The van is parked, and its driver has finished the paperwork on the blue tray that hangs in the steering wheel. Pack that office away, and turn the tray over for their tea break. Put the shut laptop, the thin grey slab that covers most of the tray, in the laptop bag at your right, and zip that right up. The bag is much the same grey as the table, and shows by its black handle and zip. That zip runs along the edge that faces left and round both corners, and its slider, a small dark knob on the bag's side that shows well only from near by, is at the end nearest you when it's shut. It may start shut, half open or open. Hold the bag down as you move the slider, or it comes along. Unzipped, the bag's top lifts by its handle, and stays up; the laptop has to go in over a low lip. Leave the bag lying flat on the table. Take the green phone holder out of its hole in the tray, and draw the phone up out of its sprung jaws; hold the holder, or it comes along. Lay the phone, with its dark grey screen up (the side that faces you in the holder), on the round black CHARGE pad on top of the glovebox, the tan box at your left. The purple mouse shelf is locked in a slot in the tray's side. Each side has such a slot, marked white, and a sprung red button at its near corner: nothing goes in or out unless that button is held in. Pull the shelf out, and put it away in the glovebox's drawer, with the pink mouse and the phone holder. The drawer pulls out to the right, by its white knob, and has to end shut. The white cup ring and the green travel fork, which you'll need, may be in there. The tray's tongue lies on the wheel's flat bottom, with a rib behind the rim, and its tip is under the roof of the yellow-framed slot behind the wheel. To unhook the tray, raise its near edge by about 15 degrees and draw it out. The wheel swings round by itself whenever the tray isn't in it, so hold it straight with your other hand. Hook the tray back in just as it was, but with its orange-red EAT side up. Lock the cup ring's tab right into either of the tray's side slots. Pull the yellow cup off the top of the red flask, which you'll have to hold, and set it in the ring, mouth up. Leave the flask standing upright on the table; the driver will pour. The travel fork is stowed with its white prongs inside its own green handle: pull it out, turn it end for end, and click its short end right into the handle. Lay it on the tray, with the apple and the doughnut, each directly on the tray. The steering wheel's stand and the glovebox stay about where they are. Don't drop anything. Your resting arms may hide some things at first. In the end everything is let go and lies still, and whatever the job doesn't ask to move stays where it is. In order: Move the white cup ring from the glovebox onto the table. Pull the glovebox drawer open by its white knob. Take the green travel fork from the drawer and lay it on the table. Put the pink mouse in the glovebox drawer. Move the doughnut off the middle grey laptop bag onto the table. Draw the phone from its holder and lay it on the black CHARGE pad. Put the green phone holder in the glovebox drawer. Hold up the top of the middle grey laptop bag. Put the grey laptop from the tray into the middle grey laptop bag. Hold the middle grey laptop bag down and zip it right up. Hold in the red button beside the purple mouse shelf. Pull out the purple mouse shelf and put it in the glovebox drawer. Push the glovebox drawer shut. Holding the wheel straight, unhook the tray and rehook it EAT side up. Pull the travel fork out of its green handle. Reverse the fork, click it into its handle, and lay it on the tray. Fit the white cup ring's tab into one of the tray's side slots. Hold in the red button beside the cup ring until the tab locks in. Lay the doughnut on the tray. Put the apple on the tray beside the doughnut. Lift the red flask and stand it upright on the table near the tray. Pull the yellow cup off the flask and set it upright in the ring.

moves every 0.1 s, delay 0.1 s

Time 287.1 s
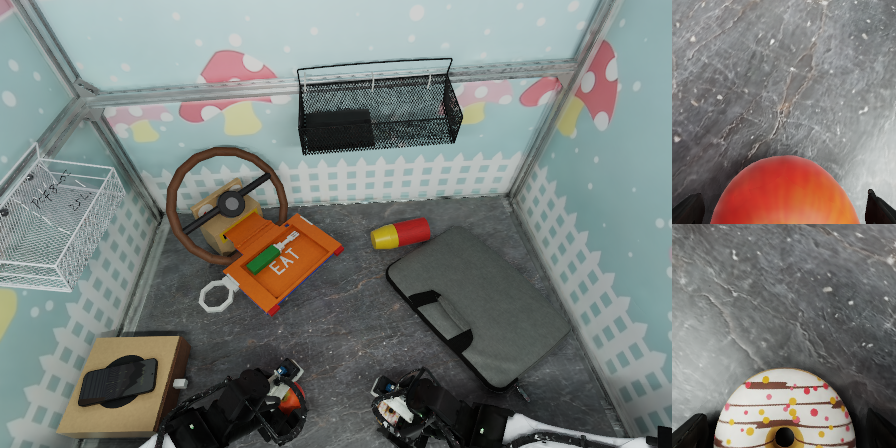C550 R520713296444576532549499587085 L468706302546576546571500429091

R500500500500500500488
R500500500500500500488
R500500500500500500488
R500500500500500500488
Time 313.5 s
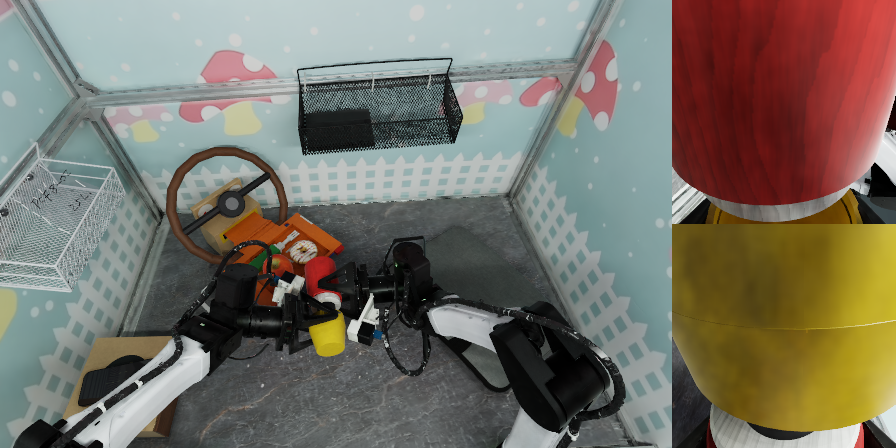C550 R485666341401510497490401511070 L490664323595531504530406517070

R500499506 L502498496500503498490
R500500503 L501497498
hold
hold
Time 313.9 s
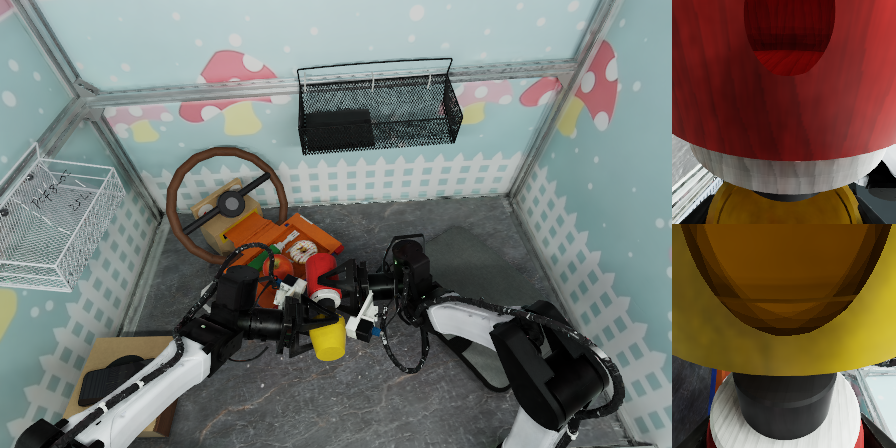C550 R485666343401510499490401510070 L491664321595530501529406517070

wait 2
R512498498499499501490 L487501492500502501490
R525497497497497501490 L474502484500505502490
R534498498484500501490 L456498490507504505490
R537500495471502501490 L444496499515501508490
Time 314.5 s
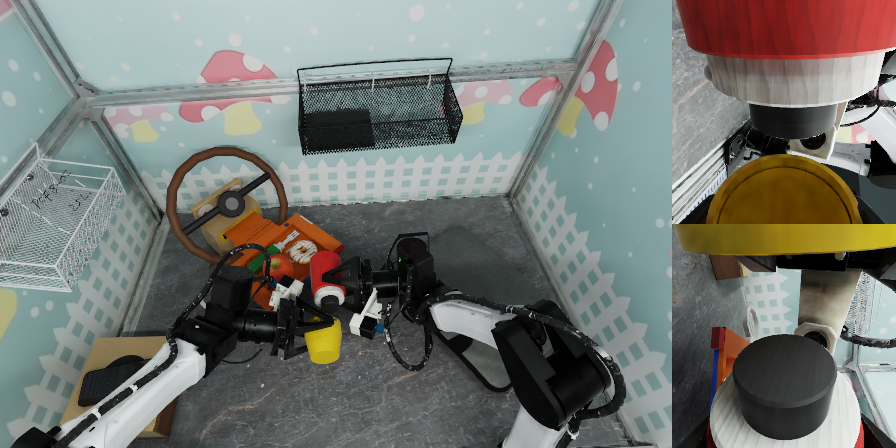C550 R489666345401510500490401512070 L487663319595530500529405514070

R521502490459503501490 L442495517529497513490
R505501488454503503490 L445498526539496517490
R496503488452503503490 L448501529544495520490
R493509488449503502490 L448503534546493522490
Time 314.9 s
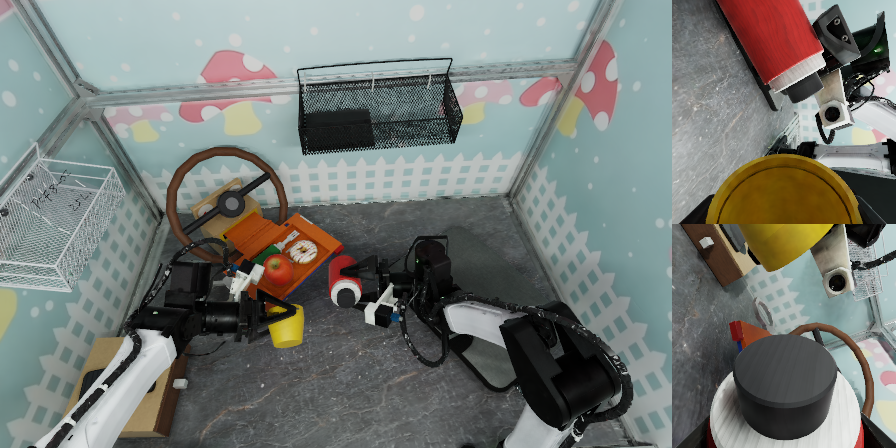C550 R496668346401509504494412547070 L469660327592535516537408488070

R491516490447504501490 L446500536547492523490
R491521491445505500490 L445498539548491523490
R491521492446506500490 L445499539549491523490
R492519492447506501490 L445500538549491523490
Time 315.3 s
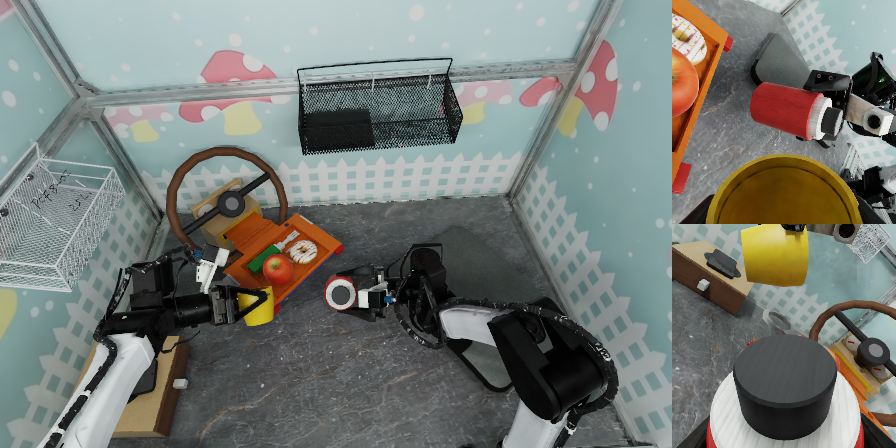C550 R494673345401509505499444583070 L453658338584536542554430453070

R492520493452505501490 L445496538550490524490
R492522492456505502490 L444490538551490524490
R494527492469503501490 L445490536550490524490
R496530491480501501490 L445492534548490523490
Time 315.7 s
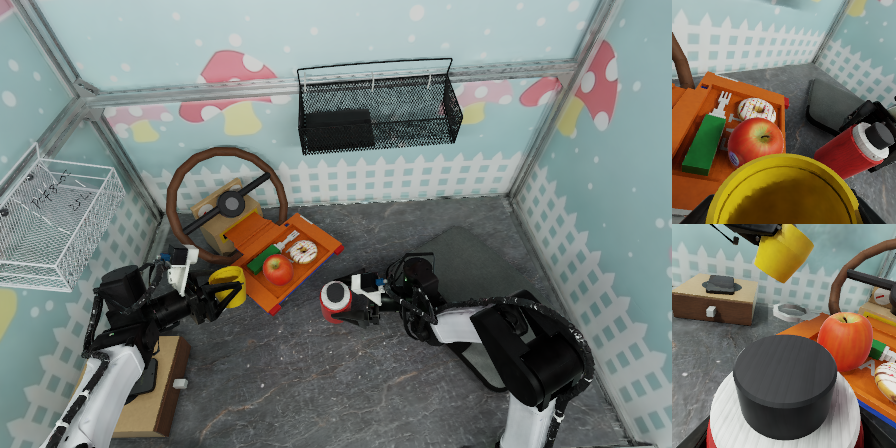C550 R491680344401510507505486599070 L436658348572525565569468435070

R499529492491500501490 L455506527537492518490
R500527492496500502490 L464517521528493513490
R501527491497499501490 L479528512514496507490
R501528491497499500490 L489535506503497502490
